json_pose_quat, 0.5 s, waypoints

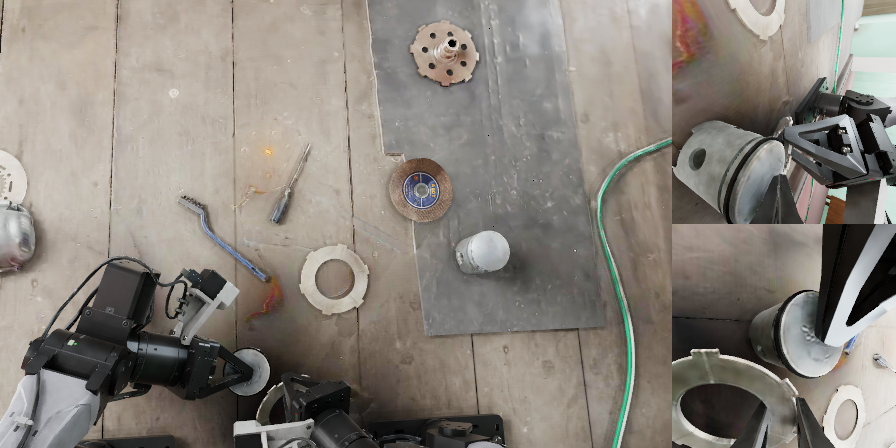R 92 -21 48, 47 44 -76, 85 -1 52, 21. L 116 41 72, -21 -85 -48, -14 -46 88, 0. Camera 178 21 767, 18 -15 -97, -3 -99 15
{"right": {"position": [0.092, -0.021, 0.048], "rotation": [0.031, 0.622, 0.704, 0.343], "gripper": 0.021}, "left": {"position": [0.116, 0.041, 0.072], "rotation": [0.508, 0.852, -0.114, -0.056], "gripper": 0.000}}

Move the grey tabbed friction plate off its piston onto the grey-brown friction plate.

{"right": {"position": [0.090, -0.030, 0.098], "rotation": [0.024, 0.634, 0.696, 0.336], "gripper": 0.018}, "left": {"position": [0.117, 0.044, 0.065], "rotation": [0.491, 0.863, -0.109, -0.056]}}
